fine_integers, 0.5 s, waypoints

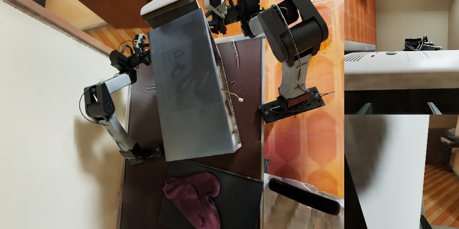R 393 -155 196, 23 97 -1, 97 -23 -3, 32. L 436 69 149, -2 -100 0, 0 0 100, 55. Camera -75 -175 842, 24 34 -91, -28 -87 -40
39260,-15481,19629,-13997,-10724,-13523,3155,43570,6934,14853,15690,-182,-107,5487

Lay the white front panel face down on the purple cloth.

43416,-13223,39470,-12061,-11638,-16435,0,43571,6932,14863,15688,-188,-101,5573
